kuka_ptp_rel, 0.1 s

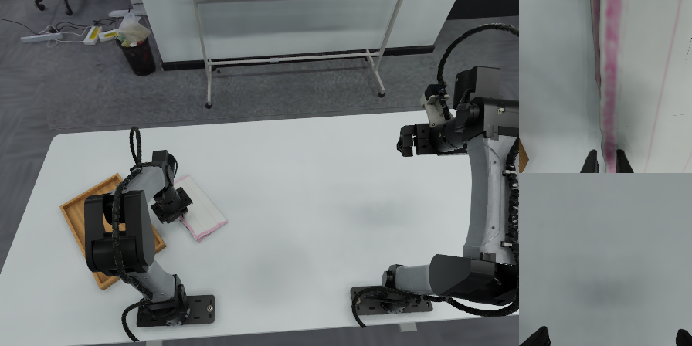R joints -13 76 98 -84 -5 -11, 273 -328 318, 47 -2 -88, -2 -100 1, 93. L joints 4 94 53 -50 2 -32, 261 292 36, 0 -3 -100, 58 -81 2, 16. Camera -150 46 891, 54 0 -84, -5 -100 -3

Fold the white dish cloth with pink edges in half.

L: PTP_REL {A1 0.01, A2 0.03, A3 0.12, A4 -0.01, A5 0.02, A6 0.03}
L: GRIP(35.6)
